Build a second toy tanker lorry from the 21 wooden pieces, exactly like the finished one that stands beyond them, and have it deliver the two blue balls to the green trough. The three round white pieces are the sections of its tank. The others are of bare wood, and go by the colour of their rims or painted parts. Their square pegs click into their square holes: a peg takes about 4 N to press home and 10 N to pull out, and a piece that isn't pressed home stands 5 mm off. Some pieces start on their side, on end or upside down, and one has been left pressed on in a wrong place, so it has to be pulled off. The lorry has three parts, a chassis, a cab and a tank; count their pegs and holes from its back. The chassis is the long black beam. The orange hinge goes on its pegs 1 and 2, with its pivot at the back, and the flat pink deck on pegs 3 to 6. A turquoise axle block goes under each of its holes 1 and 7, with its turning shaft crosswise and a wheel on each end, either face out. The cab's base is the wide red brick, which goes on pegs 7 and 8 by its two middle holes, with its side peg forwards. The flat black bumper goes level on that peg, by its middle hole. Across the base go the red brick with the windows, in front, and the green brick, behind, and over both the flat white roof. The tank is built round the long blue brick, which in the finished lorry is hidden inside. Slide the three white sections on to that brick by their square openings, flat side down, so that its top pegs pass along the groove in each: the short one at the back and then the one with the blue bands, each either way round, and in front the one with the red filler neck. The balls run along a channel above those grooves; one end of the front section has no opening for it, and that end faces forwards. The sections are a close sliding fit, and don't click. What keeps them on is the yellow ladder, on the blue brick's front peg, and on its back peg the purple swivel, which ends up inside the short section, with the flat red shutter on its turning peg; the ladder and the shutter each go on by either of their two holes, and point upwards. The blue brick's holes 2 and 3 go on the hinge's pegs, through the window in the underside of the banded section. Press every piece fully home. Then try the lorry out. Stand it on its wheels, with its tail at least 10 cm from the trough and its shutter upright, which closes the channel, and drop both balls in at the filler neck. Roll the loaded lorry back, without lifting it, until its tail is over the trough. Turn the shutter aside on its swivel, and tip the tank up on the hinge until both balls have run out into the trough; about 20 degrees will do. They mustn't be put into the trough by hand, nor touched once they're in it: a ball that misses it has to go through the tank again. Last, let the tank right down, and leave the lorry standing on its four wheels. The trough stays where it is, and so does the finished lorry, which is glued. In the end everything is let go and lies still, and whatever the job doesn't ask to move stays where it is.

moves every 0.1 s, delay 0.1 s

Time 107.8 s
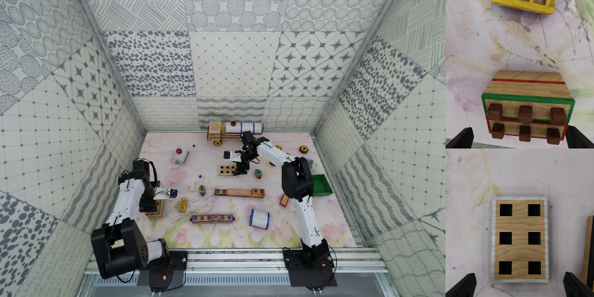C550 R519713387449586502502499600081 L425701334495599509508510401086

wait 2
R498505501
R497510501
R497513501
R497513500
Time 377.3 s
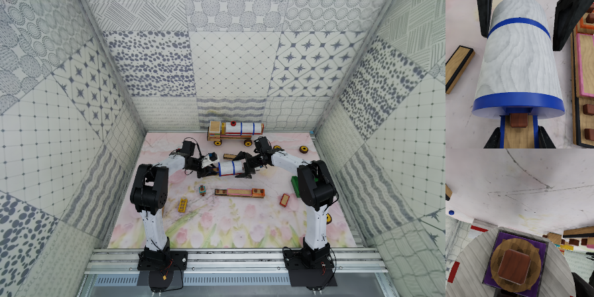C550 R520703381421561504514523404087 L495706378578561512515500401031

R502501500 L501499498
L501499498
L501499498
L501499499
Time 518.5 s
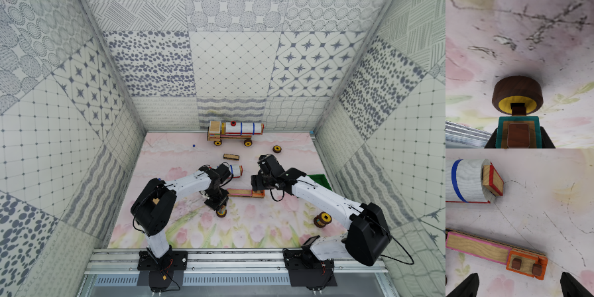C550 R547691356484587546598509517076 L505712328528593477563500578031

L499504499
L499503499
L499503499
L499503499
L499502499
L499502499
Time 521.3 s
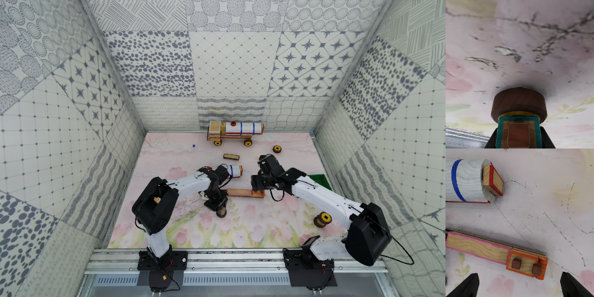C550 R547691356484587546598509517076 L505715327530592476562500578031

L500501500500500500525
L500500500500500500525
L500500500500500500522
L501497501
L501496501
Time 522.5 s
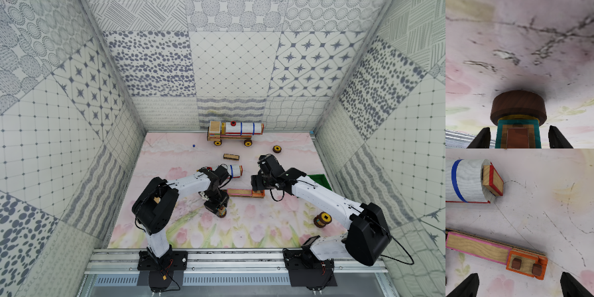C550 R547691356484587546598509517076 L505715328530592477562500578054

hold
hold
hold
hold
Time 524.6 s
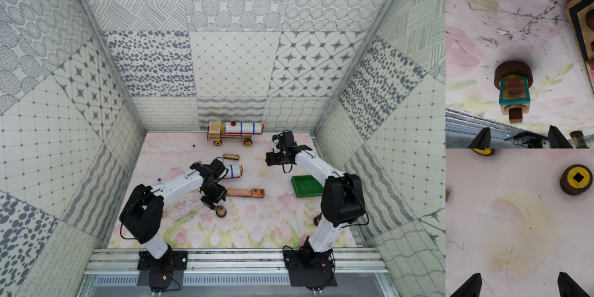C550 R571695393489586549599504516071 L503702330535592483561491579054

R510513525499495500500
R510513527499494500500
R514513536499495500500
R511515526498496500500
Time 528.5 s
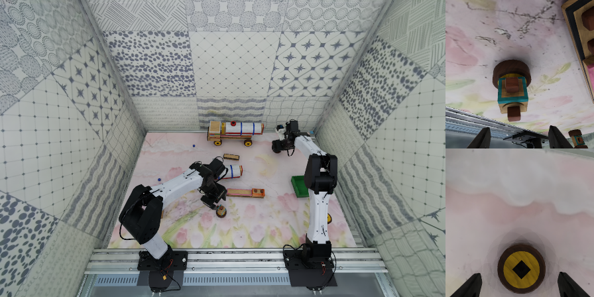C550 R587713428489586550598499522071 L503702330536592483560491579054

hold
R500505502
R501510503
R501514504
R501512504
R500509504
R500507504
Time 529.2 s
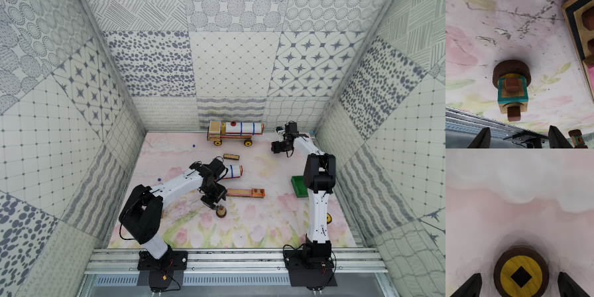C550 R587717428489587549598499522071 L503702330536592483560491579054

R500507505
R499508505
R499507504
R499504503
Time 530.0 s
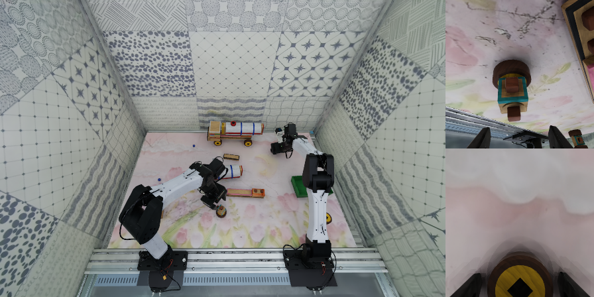C550 R587720429489586549598499522071 L503702330536592483560491579054

R499499502
hold
hold
hold
R500500501500500499460
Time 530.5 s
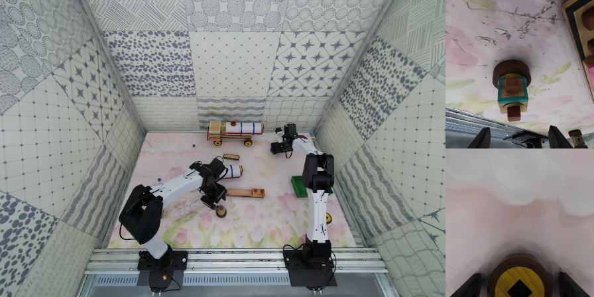C550 R587720430489586550598499522071 L503702330536592483560491579054

R500500501500500499460
R500499501500500499460
R501499501500500500460
R501499501500500500460
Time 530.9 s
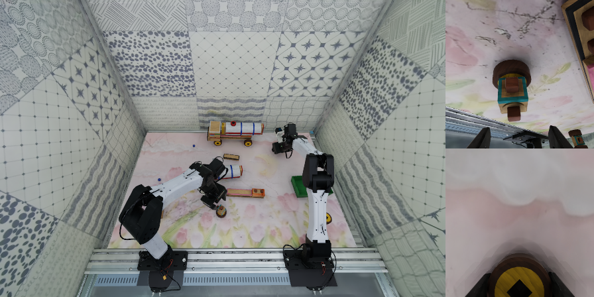C550 R587720430489586550598499522051 L503702330536592483560491579054

R501499501500500500460
hold
hold
hold
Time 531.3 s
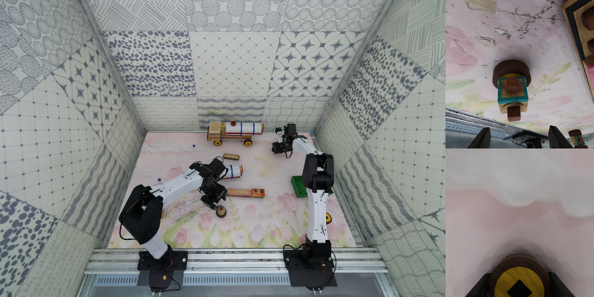C550 R587720430489586550598499522051 L503702330536592483560491579054

hold
R500490499501500500490 L492497503502500500500
R500481499503500500490 L485494506503499501500
R494472492 L472488510507497502500
R487463486 L462483513510496503500
R486459483502501500490 L462482510511497504500
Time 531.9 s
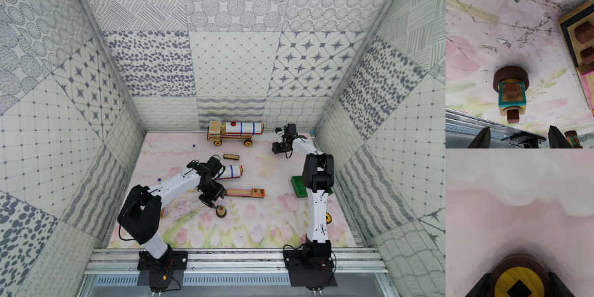C550 R587719428490587549598499522051 L498699334537592489557487581054

R478455479504502500490 L460485508511497506500
R474458474504502501490 L460490506511497508500
R471464468503503501490 L457490507512496508500
R480469479504503501490 L466493505510498507500
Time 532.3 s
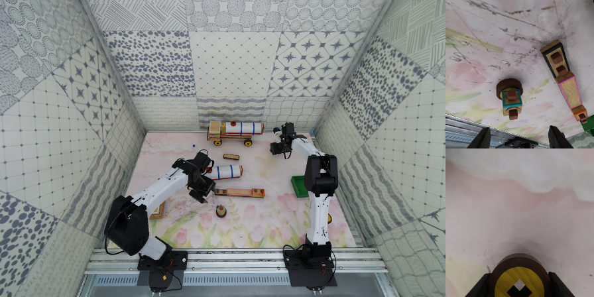C550 R581712421490587548597499523051 L489694337535594500553480583054

R480471480505503501490 L466492506511498507500
R480472478505504501490 L464492507511497507500
R476472471504504501490 L458490509513496508500
R479471480505503501490 L467491507511497507500
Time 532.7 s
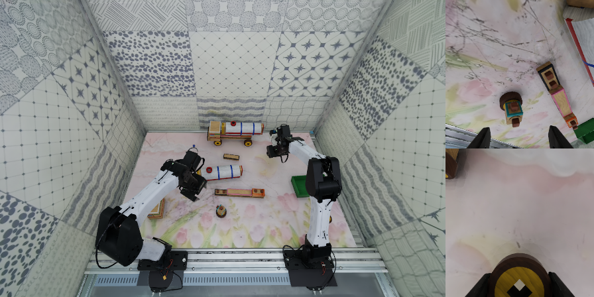C550 R574709413490588547598499522051 L480691340530595511549474583054

R478470480506503501490 L469491507510498507500
R479473477505504501490 L468493507509498507500
R476476469504504501490 L463491509510497507500
R480476477505503501490 L470492506509499506500
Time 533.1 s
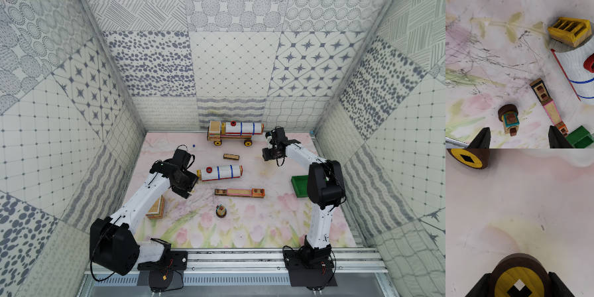C550 R566705405491588547598499521051 L471687344526594522546468583054

R480476476505504501490 L477494503507500505500
R481478475505505501490 L482496502505501504500
R477479469504505501490 L481496503504501504500
R481480476504504502490 L485497502504501504500
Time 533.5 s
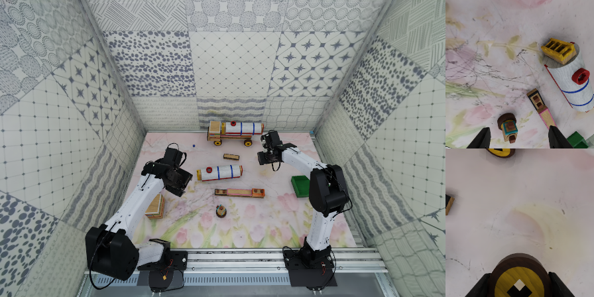C550 R557702395492587548598498521051 L464685346523593528545465582054

R481479475504504502490 L490497500503502503500
R483482472503505501490 L495496499503502503500
R480483466502505501490 L495496499503501502500
R483484472502504501490 L495496500503501502500
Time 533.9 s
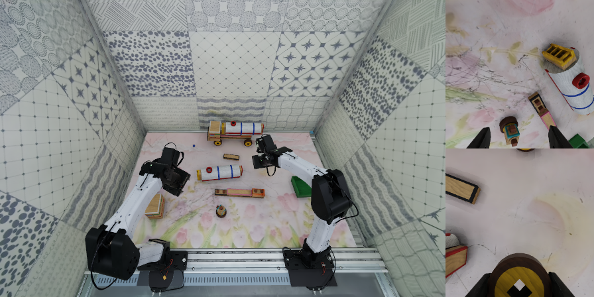C550 R550699389491587549598499520051 L463685346522594527546465582054

R484484471502504501490 L495496500503501502500
R485486470502505501490 L496497500503500502500
R482486464502506500490 L497499500
R486487471502505500490 L498501500
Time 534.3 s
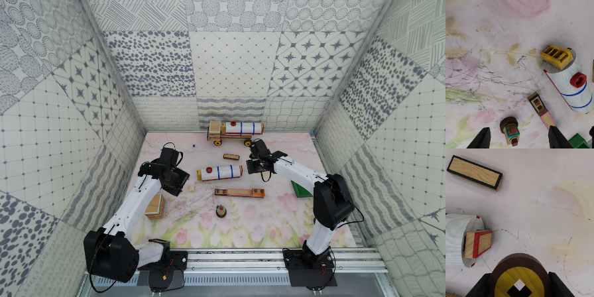C550 R542697380491587549598499520051 L462684346522593530547463580054

R486487471502505501490 L499502500
R487488470502506500490 L500503500
R484488465502506500490 L500503500
R487488471502505500490 L501502500
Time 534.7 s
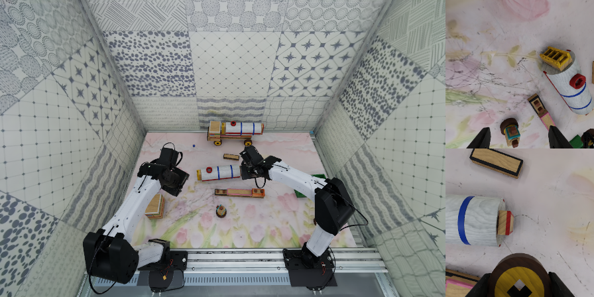C550 R532695370492587549598498520051 L461684346521593530547464581054

R489488472502506501490
R489488472502507501490
R485487468502506501490
R487486473503505501490
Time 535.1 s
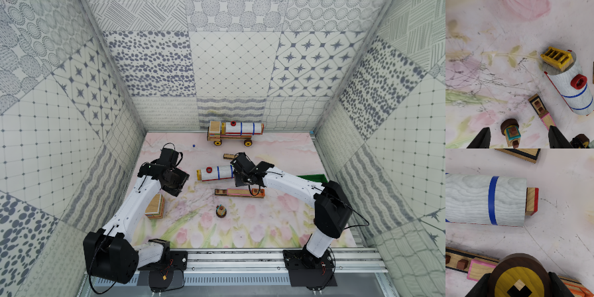C550 R526695362493587548598498518051 L461684346521593530547464580054

R487485475503505501490
R486484476504507502490
R481484472504507502490
R485487477503505501490
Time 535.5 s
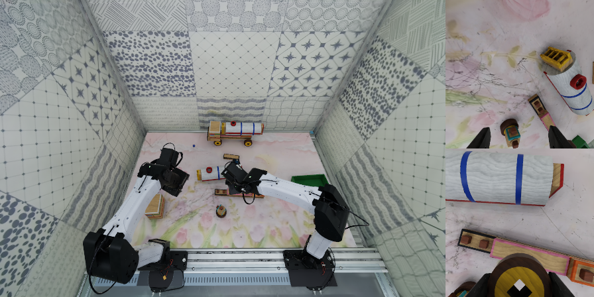C550 R518694350492587548598499518051 L461684346521593530547463580054

R486491478502506500490
R486496477502507499490
R482498472502507499490
R487498476502505499490
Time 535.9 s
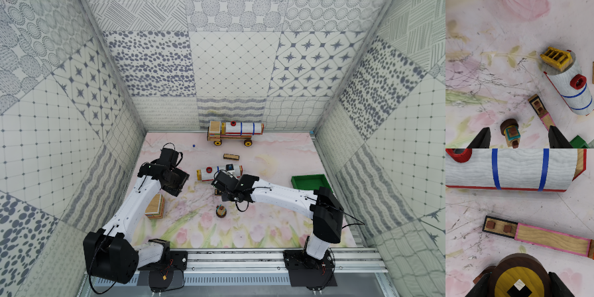C550 R510693341492587548599500517051 L461684346521593530547463580054

R489499479502505499490
R491501482502506499490
R489502482503506499490
R490502483503505499490
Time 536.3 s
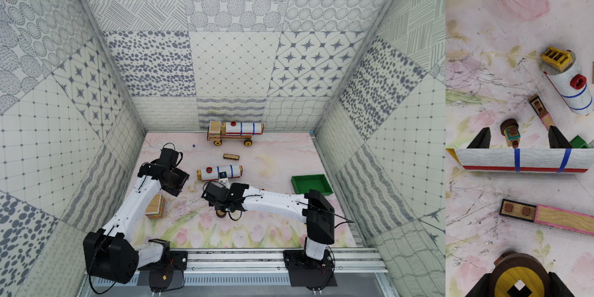C550 R504694335493588548599500515051 L461684346521593530547463580054

R496504490503505500490
R501505498503505500490
R504507501503505500490
R504507501503504499490
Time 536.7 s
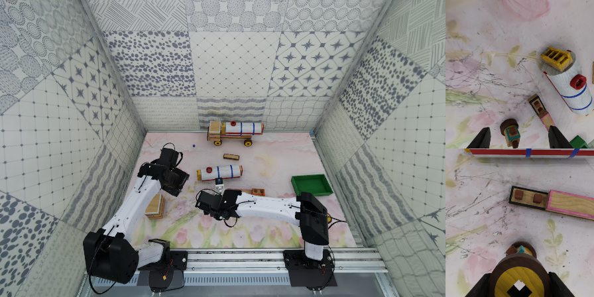C550 R501697330494588548599500513051 L461684346521593530547463580054

R504509500503503499490
R505509500503502499490
R505510500503502499490
R505510500503501499490
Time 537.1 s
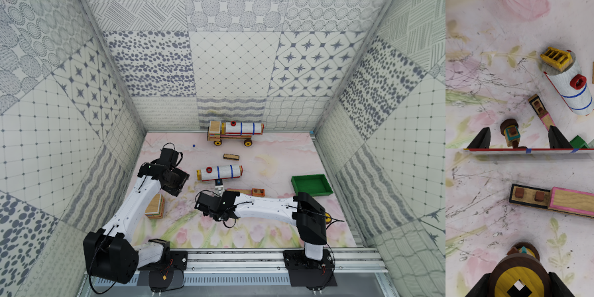C550 R500699330494588548599500512051 L461684346521593530547463580054

R505509500503501499490
R505506500503501498490
R505503501503501499490
R505501501503501499490
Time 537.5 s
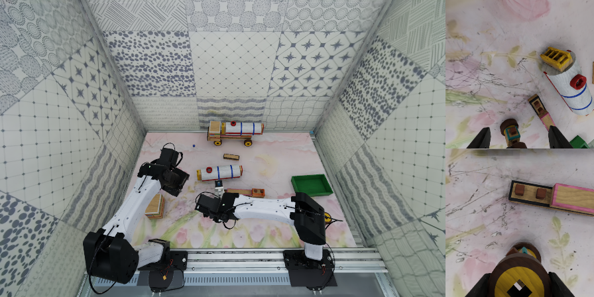C550 R500702330494588548599500512051 L461684346521593530547463580054

R506500501503501499490
R507500501503501498490
R506499501503501499490
R504497501
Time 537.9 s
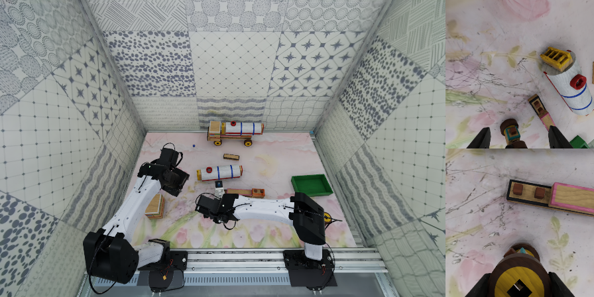C550 R501703330496587549599498512051 L461684346521593530547463580054

R502496501
R500495501
R499494500
R500495500
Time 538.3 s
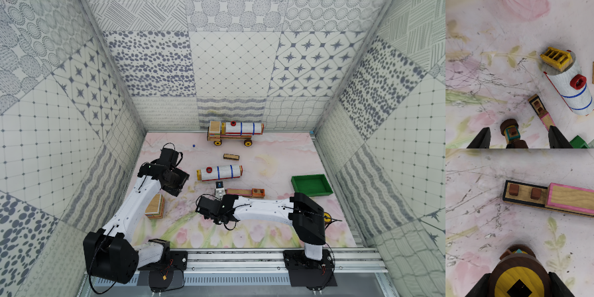C550 R502703330496587550599498511051 L461684346521593530547463580054

R500495500
R500497500
hold
hold
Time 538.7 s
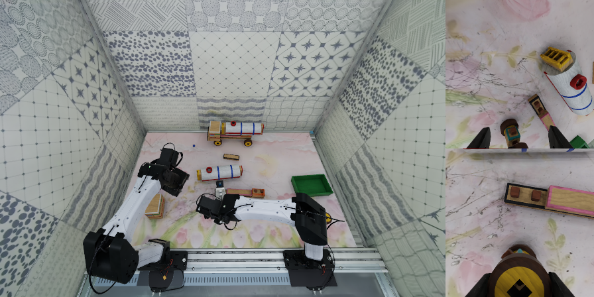C550 R502702330495586551599499511051 L461684346521593530547463581054

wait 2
R500502499
R500502499
R500503499
R500503499
R500504499
R499504499499501499490
R499504499
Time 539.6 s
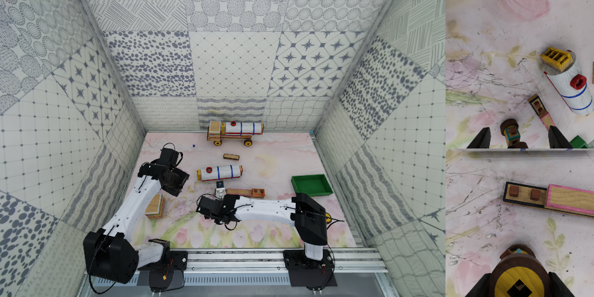C550 R502702330496586550599499511051 L461684346521593530547463581054

R499505500
R499506500
R499506500
R499506499
R499506500
R499506500
R499506500
R499506500
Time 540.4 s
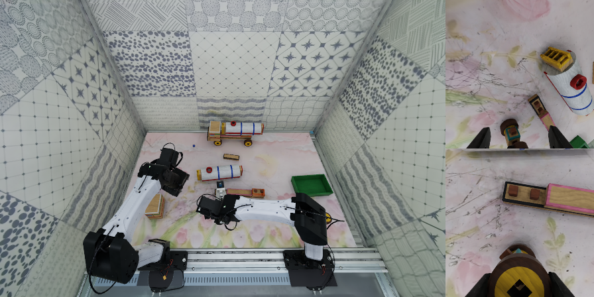C550 R502703330496586550599499510051 L461684346521593530547463581054

R499504500
R499503499
R500502499
hold
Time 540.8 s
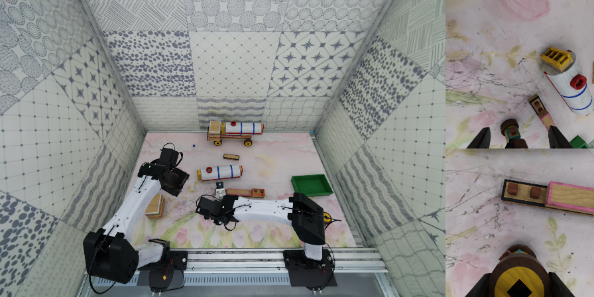C550 R502704330497586550599498510051 L461684346521593530547463581054

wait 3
R499498499
R499498499
R499498500
hold
hold
R501507498499499499490
R503514497498499499490
R503515497
R506520494496499497490
R507524492494499496490
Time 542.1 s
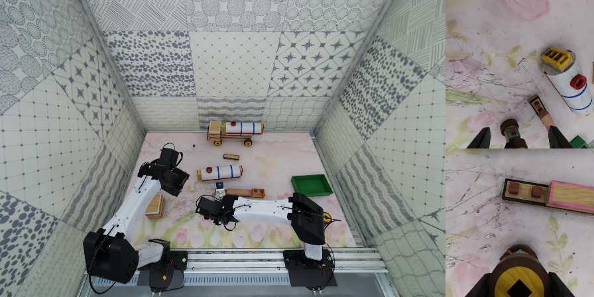C550 R502705330496587550599498510051 L461684346521593530547463581054

R507525492494499496490
R507524492494499496490
R508523493495499495490
R506514496497499497490
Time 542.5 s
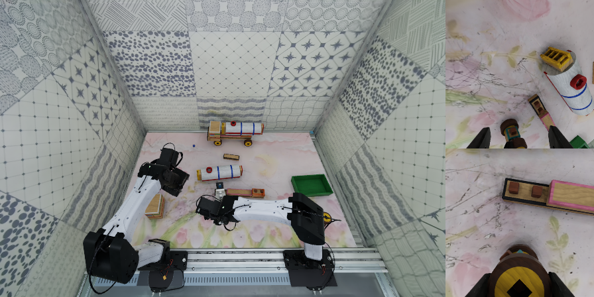C550 R502705330496586550599498510051 L461684346521593530547463581054

R503505500500500499490
R503506499
R503506499
R503507499
R503507498
R503507498
R503507499
R503507498
R503506498
R503505498
R502503499
R502503499
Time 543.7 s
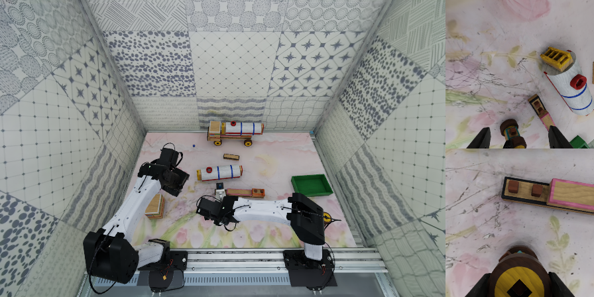C550 R502706330496586550599499510051 L461684346521593530547463581054

R502503499
R502503499
R502503499
R502503499
R502503499
R502502499
R502502499
R502502499
R502502499
R501501499500500499526
R500500500500500500526
R499500500500500500523
R496494504
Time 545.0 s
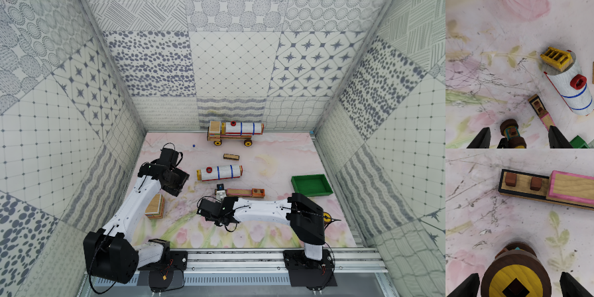C550 R503708329497588548599498511075 L461684346521593530547463581054

R496492506503501502500
R496491506504501502500
R496491506504501502500
R496491506504501501500
R497491507504501501500
R497491506503501501500
